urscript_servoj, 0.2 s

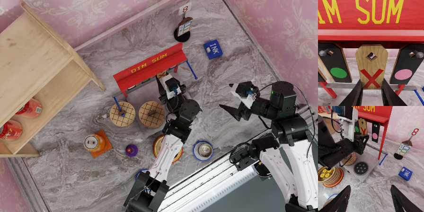R joints -17 40 43 -44 -41 -30, 235 -264 242, 74 45 -49, 52 -85 1, 77. L joints -58 128 89 29 -56 -9, 421 -112 203, 100 -3 -8, -3 -100 2, 33. Camera 186 39 1144, 15 -9 -98, -51 -86 0
servoj([-0.2994, 0.7050, 0.7506, -0.7681, -0.7102, -0.5269]) # right
rq_move(46) # right
servoj([-1.0151, 2.2394, 1.5576, 0.5146, -0.9807, -0.1588]) # left
rq_move(165) # left

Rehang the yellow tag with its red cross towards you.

rq_move(43) # right
servoj([-0.9981, 2.2636, 1.5885, 0.5256, -0.9674, -0.1584]) # left
rq_move(197) # left
